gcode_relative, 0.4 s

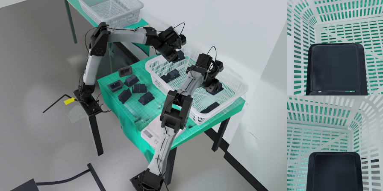R 532 -80 170, 68 -5 -73, 11 -98 17, 34. L 484 185 199, 64 8 -77, -2 -99 -13, 35. Camera -263 -656 1124, 37 56 -74, 84 -55 0

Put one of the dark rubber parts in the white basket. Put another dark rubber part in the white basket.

T1 G91 G1 X32.5 Y-1.6 Z-33.7 A-1.4 B0.4 C-0.8 S29.6
T2 G91 G1 X37.1 Y6.0 Z-26.0 A1.5 B0.6 C2.5 S29.9
